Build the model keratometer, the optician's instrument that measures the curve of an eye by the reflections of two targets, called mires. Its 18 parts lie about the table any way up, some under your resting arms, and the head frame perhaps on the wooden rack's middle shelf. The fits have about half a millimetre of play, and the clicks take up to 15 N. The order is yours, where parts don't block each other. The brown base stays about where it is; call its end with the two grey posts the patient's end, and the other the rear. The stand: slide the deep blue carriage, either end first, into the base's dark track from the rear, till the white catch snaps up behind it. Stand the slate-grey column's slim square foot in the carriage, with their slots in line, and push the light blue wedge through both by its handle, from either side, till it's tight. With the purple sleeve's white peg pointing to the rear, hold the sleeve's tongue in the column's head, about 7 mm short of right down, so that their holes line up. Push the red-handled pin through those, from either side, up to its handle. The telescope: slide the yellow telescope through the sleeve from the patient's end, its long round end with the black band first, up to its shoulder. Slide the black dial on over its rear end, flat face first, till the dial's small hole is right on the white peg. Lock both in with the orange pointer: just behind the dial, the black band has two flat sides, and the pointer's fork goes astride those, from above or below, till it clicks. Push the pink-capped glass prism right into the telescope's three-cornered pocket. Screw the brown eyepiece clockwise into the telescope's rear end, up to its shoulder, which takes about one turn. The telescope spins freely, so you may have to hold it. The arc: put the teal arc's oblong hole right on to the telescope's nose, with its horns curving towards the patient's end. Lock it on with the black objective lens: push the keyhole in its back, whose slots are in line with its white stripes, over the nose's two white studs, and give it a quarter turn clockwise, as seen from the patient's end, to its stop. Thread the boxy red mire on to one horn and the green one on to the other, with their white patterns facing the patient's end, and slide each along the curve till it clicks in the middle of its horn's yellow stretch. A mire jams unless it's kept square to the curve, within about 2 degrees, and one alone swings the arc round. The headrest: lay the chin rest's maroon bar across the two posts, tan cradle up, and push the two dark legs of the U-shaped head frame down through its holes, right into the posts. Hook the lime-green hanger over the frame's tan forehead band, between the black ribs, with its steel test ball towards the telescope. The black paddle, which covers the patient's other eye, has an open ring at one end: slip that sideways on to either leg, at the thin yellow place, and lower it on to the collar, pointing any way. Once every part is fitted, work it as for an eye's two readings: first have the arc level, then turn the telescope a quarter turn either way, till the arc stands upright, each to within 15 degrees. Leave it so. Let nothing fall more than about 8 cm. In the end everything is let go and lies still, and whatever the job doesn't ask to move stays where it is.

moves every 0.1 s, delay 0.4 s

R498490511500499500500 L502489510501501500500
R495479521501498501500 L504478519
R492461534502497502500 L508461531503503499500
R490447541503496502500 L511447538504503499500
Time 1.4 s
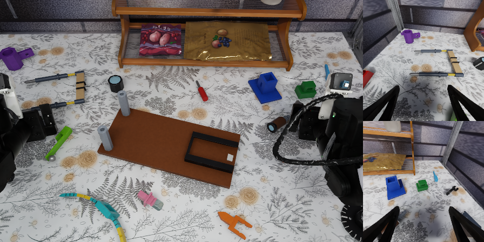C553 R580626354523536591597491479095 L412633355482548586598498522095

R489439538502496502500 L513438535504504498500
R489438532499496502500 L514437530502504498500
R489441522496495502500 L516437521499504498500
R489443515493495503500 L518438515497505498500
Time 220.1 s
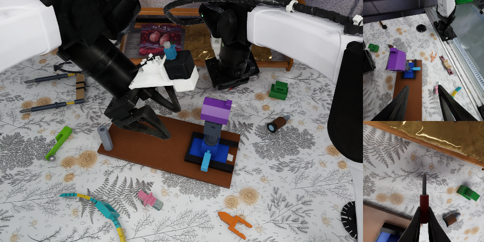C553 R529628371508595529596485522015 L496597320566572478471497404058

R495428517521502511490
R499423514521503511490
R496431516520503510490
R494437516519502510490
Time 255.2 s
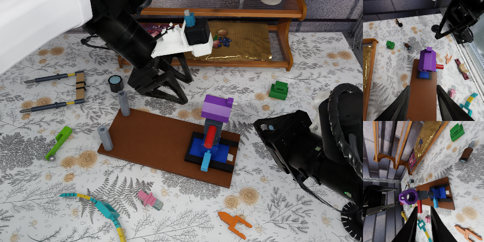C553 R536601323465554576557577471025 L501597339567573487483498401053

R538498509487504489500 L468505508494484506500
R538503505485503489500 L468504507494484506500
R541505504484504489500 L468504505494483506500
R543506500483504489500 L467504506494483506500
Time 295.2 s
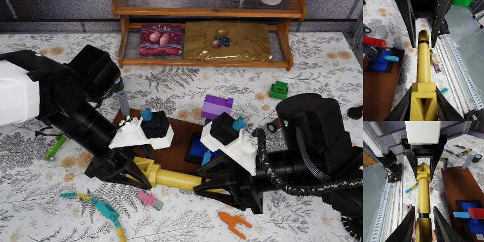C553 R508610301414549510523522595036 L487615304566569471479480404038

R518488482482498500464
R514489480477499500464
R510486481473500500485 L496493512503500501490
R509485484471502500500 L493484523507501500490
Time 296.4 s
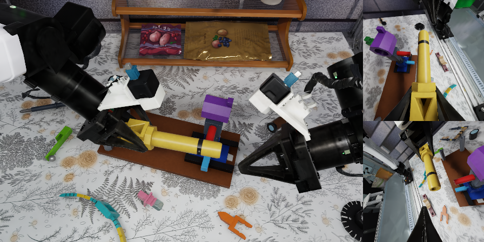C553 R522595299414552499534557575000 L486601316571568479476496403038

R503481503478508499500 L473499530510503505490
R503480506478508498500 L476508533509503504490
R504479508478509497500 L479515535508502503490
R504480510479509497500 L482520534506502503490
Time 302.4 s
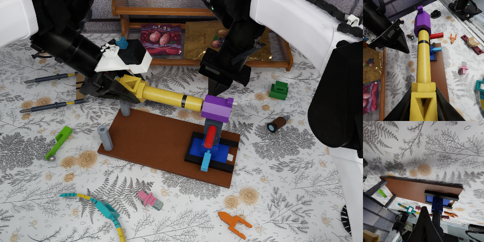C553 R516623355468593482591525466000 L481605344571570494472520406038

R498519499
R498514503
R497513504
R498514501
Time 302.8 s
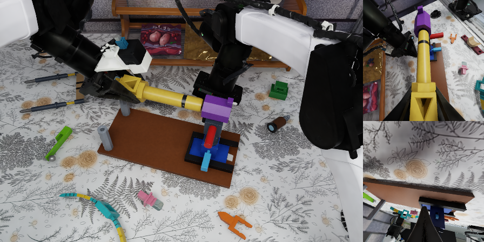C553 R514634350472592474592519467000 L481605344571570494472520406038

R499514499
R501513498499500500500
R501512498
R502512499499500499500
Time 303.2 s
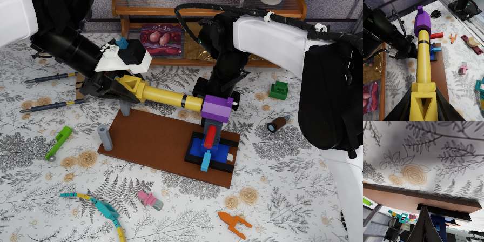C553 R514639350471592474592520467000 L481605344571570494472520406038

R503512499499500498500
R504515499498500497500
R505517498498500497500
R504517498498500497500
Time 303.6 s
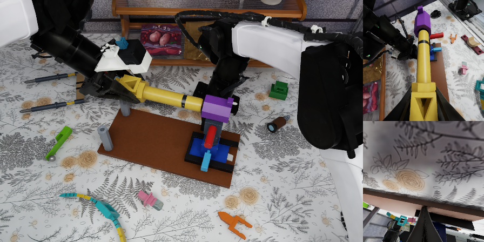C553 R514642349471592474592519467000 L481605344571570494472520406038

R504516498498500497500
R504516498498500497500
R504516498498500497500
R504516498498500497500
R504516498498500497500
R504516498498500497500
R504516498498500497500
R504516498498500497500
R504516498498500497500
R504516498498500497500
R504516498498500497500
R504516498498500497500
R504516498498500497500
R504516498498500497500
R504516498498500497500
R504516498498500497500
R504516498498500497500
R504516498498500497500
R504516498498500497500
R504516498498500497500
R504516498498500497500
R504516498498500497500
R504516498498500497500
R504516498498500497500
R504516498498500497500
R504516498498500497500 L501500501499501499490
R504516498498500497500 L503500501
R504516498498500497500 L503500501
R504516498498500497500 L503496502
R504516498498500497500 L503493502
R504516498498500497500 L503493501
R504516498498500497500 L503493501
R504516498498500497500 L503493501
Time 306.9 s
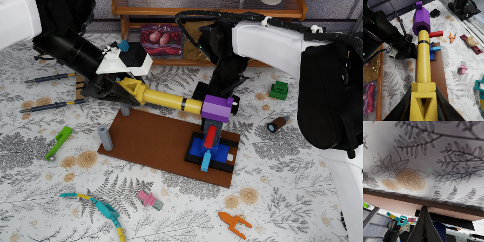C553 R514642349471592474592519467000 L481607344571570492471518406038

R504516498498500497500 L503494501
R504516498498500497500 L503495501
R504516498498500497500 L502497500
R504516498498500497500 L502497500
R504516498498500497500 L502498500
R504516498498500497500 L502498500
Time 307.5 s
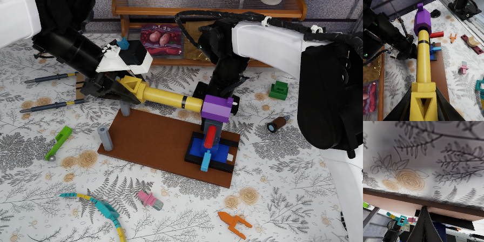C553 R514642349471592474592519467000 L481606344571570493471519406038

R504516498498500497500 L502499500
R504516498498500497500 L502500500499499501490
R504516498498500497500 L503500498
R504516498498500497500 L504499496500500501490
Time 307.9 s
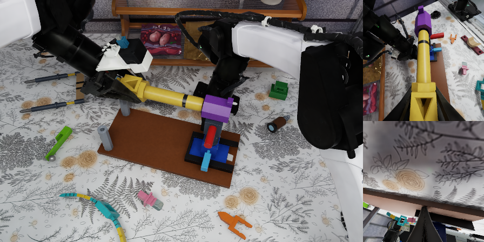C553 R514642349471592474592519467000 L481605344572569493471520406038

R504516498498500497500 L503501497
R504516498498500497500 L501502498500500501490
R504516498498500497500 L501501499
R504516498498500497500 L501501500
R504516498498500497500 L501499500
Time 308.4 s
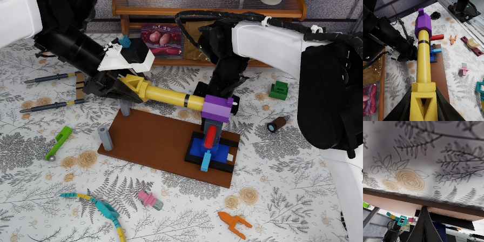C553 R514642349471592474592519467000 L482605344572569492471519406038

R504516498498500497500 L501498500
R504516498498500497500 L501498500
R504516498498500497500 L501497499
R504516498498500497500 L501498498
R504516498498500497500 L501499498
R504516498498500497500 L502500499
R504516498498500497500 L503502500
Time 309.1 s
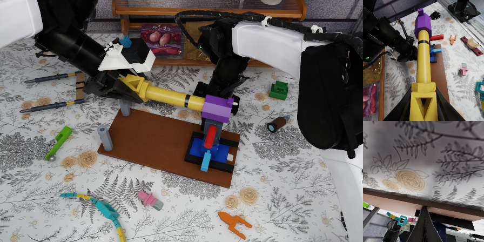C553 R514642349471592474592519467000 L482605344572569492471519406038

R504516498498500497500 L503502500
R504517498498500497500 L502502501
R504516498498500497500 L502502501
R504516498498500497500 L502502501
R504516498498500497500 L502502501
R504516498498500497500 L502502501
R504517498498500497500 L502502501
R504516498498500497500 L501502501
R504516498498500497500 L500502500
R504516498498500497500
R504516498498500497500 L500502500
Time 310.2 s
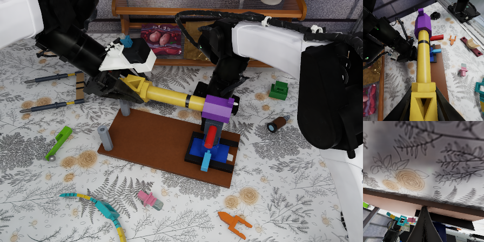C553 R514642349471592474592519467000 L483605344571570492471519406038

R504516498498500497500 L500502500
R504516498498500497500 L499502500
R504516498498500497500 L499502500
R504516498498500497500 L499502500
R504516498498500497500 L499502499
R504516498498500497500 L499502499
R504516498498500497500
R504516498498500497500 L506500499
R504516498498500497500 L512499498500499499490
R504516498498500497500 L511499498
R504516498498500497500 L512499498
R504516498498500497500 L510497498
R504516498498500497500 L508497498
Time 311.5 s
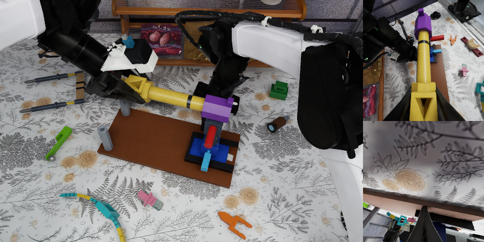C553 R514642349471592474592519467000 L484605344571570492471519406038

R504516498498500497500 L507496498502500501490
R504516498498500497500 L505496498
R504516498498500497500 L505496498
R504516498498500497500 L504496498
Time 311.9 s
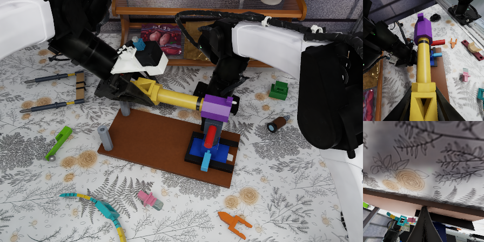C553 R514642349471592474592519467000 L488606342572569491471518406038

R504516498498500497500 L504496498
R504516498498500497500 L503496498
R504516498498500497500 L501496499
R504516498498500497500 L499496499503500502490
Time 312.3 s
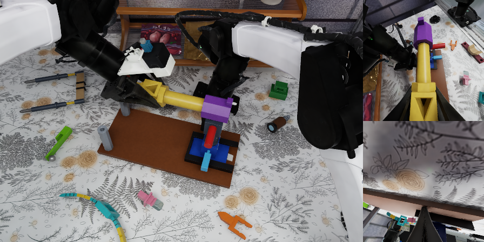C553 R514642349471592474592519467000 L491606341572569490470518406038

R504516498498500497500 L497496500503500502490
R504517498498500497500 L496496500503500502490
R504516498498500497500 L496496500503499502490
R504516498498500497500 L497496500503500502490
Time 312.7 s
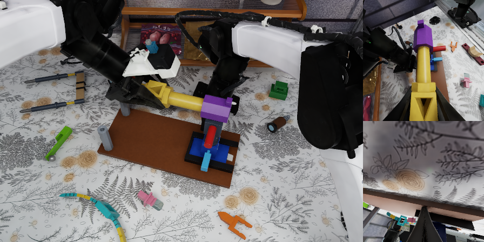C553 R514642349471592474592519467000 L493606341572568490470517406038

R504517498498500497500 L497496500503500502490
R504516498498500497500 L497496500
R504516498498500497500 L497496500
R504516498498500497500 L498497501
R504516498498500497500 L499498500
R504516498498500497500
R504516498498500497500
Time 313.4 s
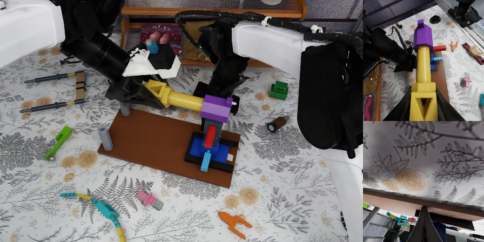C553 R514642349471592474592519467000 L492606341571569491470519406038

R504516498498500497500
R504516498498500497500
R504516498498500497500
R504516498498500497500
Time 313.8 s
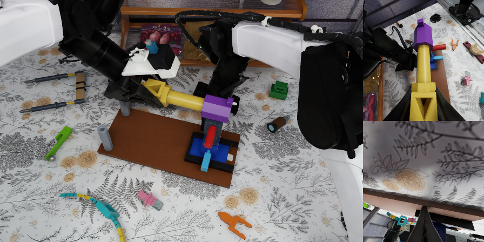C553 R514642349471592474592519467000 L492605341571570492470520407038

R504516498498500497500
R504516498498500497500 L506498498499499499508
R504516498498500497500 L512497497
R504517498498500497500 L516498496
R504516498498500497500 L517499495
R504516498498500497500 L517499496
R504516498498500497500 L515499497
R504516498498500497500 L512499498
R504516498498500497500 L511500498
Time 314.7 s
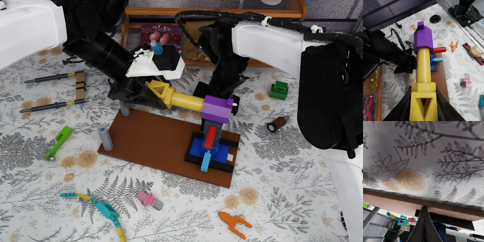C553 R514642349471592474592519467000 L494605340571570492470519406038

R504516498498500497500 L511500497
R504516498498500497500 L512500496499500499500
R504516498498500497500 L511500496
R504516498498500497500 L510500497500501499500
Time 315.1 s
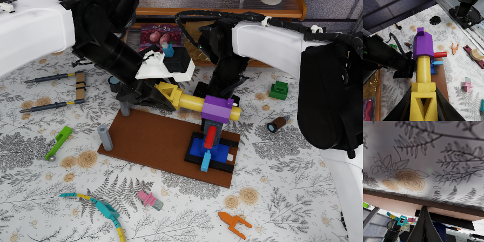C553 R514642349471592474592519467000 L498605339570571492470519406038

R504516498498500497500 L508500498
R504516498498500497500 L507500498
R504516498498500497500 L505500499
R504516498498500497500 L505500499
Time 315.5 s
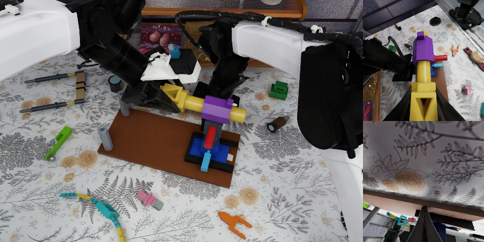C553 R514642349471592474592519467000 L500605338570571492470518406038

R504516498498500497500 L505500499
R504517498498500497500 L505500499
R504516498498500497500 L505500499
R504516498498500497500 L504500499
R504516498498500497500 L503500499
R504516498498500497500 L502500500
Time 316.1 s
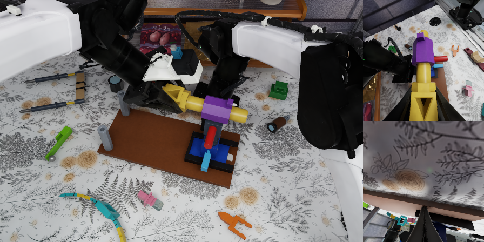C553 R514642349471592474592519467000 L501605338570571492470519407038

R504516498498500497500
R504516498498500497500
R504516498498500497500
R504516498498500497500
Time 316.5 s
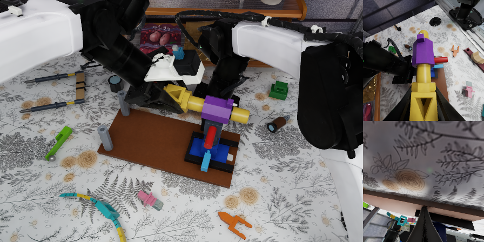C553 R514642349471592474592519467000 L501605338570571492470519407038

R504516498498500497500
R504516498498500497500
R504516498498500497500
R504516498498500497500
R504516498498500497500
R504516498498500497500
R504516498498500497500
R504516498498500497500
R504516498498500497500
R504516498498500497500
R504516498498500497500
R504516498498500497500
R504516498498500497500 L505500498501500498500
R504516498498500497500 L510501496502501495500
R504516498498500497500 L513502496503500496500
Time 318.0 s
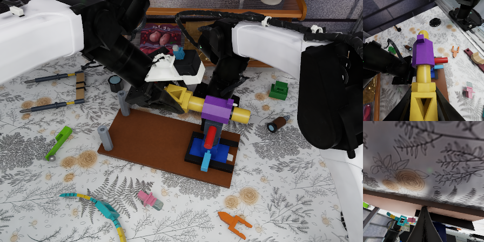C553 R514642349471592474592519467000 L502605338571570491470519407038

R504516498498500497500 L513501497503499498500
R504517498498500497500 L510499497
R504516498498500497500 L509499496502498501500
R504516498498500497500 L506499498502497502500
R504516498498500497500 L503500498502497501500
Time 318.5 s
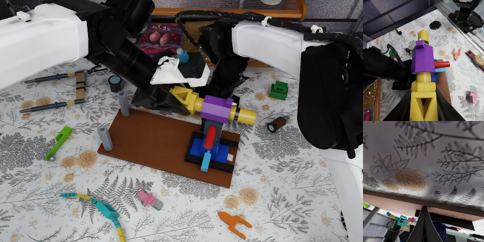C553 R514642349471592474592519467000 L505606337573568491469521407038

R504516498498500497500 L502500498502498501500
R504516498498500497500 L502501496501499500500
R504516498498500497500 L503501495
R504516498498500497500 L504501495
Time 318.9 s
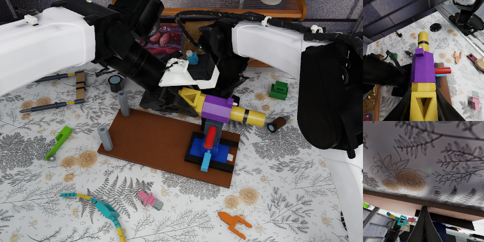C553 R514642349471592474592519467000 L508605336574567491469522407038

R504516498498500497500 L505500495503501500500
R504516498498500497500 L505500495
R504516498498500497500 L505500495
R504516498498500497500 L505499495
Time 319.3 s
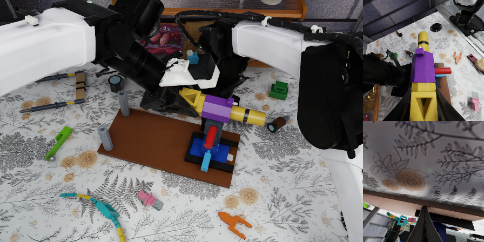C553 R514642349471592474592519467000 L509605336574567491470521407038

R504516498498500497500 L505499495
R504516498498500497500 L504500496
R504516498498500497500 L504500496
R504516498498500497500 L503500497
R504516498498500497500 L503500497
R504516498498500497500 L503500497
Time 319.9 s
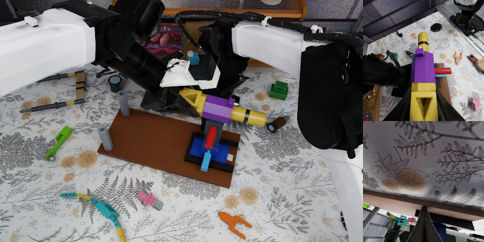C553 R514642349471592474592519467000 L509605336574567492470522407038

R504516498498500497500 L503500497
R504516498498500497500 L503500497
R504516498498500497500 L503500497
R504516498498500497500 L503500497
R504516498498500497500 L503500497
R504516498498500497500 L503500497
R504516498498500497500 L503500497
R504516498498500497500 L503500497
R504516498498500497500 L503500497
R504516498498500497500 L503500497
R504516498498500497500 L503500497
R504516498498500497500 L503500497
R504516498498500497500 L503500497
R504516498498500497500 L503500497
R504516498498500497500 L503500497
R504516498498500497500 L503500497
R504516498498500497500 L503500497
R502506499499500498500 L502500498500501500490
R501496500500500500500 L500500500
R501492500
R501489500
R502479501
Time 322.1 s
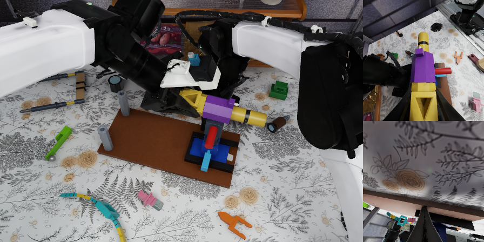C553 R514642349471592474592519467000 L509605336574567493470523407038

R503470502
R507461507500503501540
R511457510498505503540
R511467505497505503540
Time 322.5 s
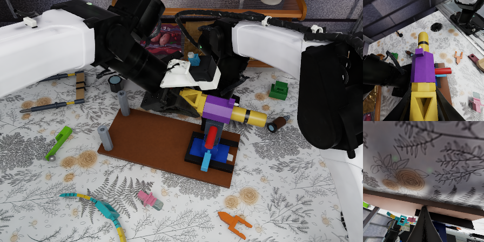C553 R514641349472592474592519467000 L509605336574567493470523407038

R518470505496505504529
R523473501494505505521
R524465504496505507508
R526461508502502508500
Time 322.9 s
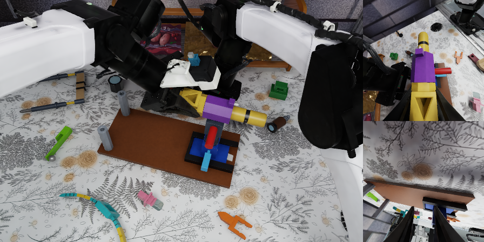C553 R513632352470593477592522467039 L509605336574567493470523407038

R527462508507498508500
R525463507510496507500
R525455504514493506500
R526446502518490505500
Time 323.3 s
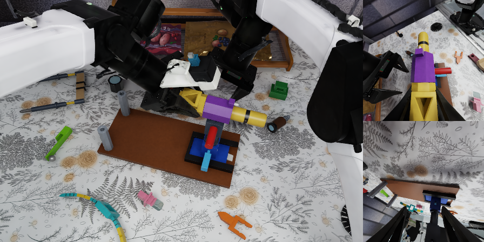C553 R520621357463591480588527460067 L509605336574567493470523408038

R525444499519490504500
R528446494520488501500
R531451489520486498500
R528461486516487496500
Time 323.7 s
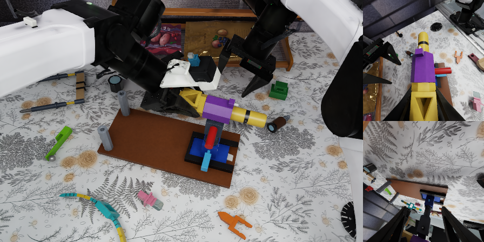C553 R528616360460590484587532463067 L509605336574567493469523408038

R530466482515486494500
R531469478515485492500
R528474479513486492500
R529473477514485491500
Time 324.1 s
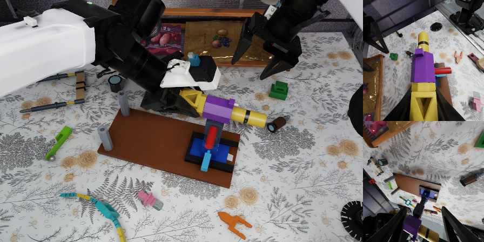C553 R535604360459591495589539476067 L509605336574567493469523408038

R530473474514483489500
R526479476511486491500
R527481474511485489500
R528484469510483488500
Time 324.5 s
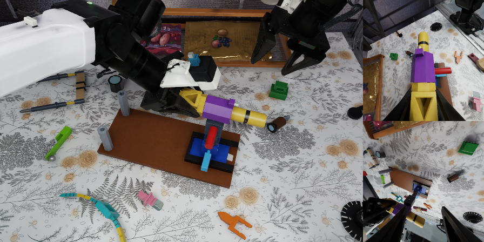C553 R544595354465594502594535493067 L509605336574567492469523408038

R524487474508486489500
R525487472508484489500
R527489469507483488500
R524493472505485489500
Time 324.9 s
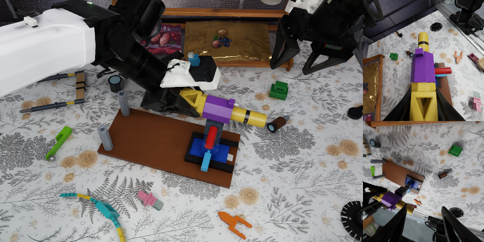C553 R550591346474596505596526509067 L509605336574567492469523408038

R524494470505484488500
R525496467505483487500
R521498472503485489500
R522498472503484489500
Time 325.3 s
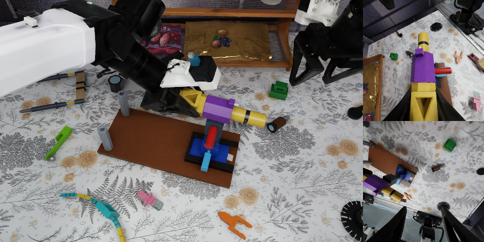C553 R557589337483598506596515524067 L509605336574567492469523408038

R523501470502482487500
R519503473501485489500
R520503472500484489500
R521505470499482488500
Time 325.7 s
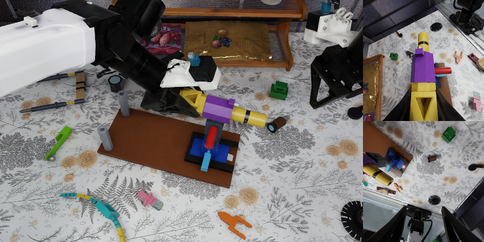C553 R563590327493600505593505538067 L509605336574567492469523408038

R517506475499485490500
R518507473498484489500
R519509471496482489500
R521515465493480487500
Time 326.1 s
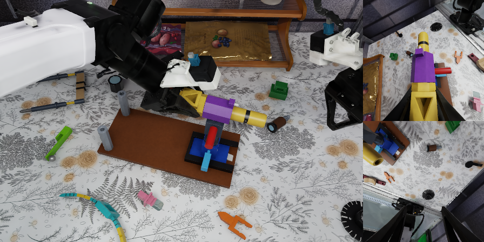C553 R568592318502600503586497550067 L509605336574567492469523408038

R521516464492478487500
R521516466490478487500
R521517468489478487500
R520519473489478487500
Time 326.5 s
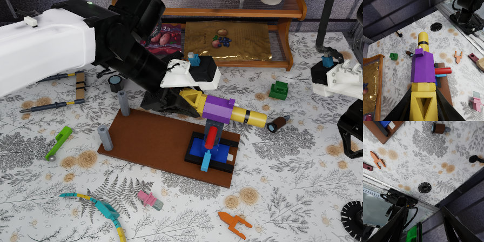C553 R573597309512599498577492563067 L509605336574567492469523408038

R520522477489477488500
R518527486491476488500
R517531493493476489500
R513534501494478490500
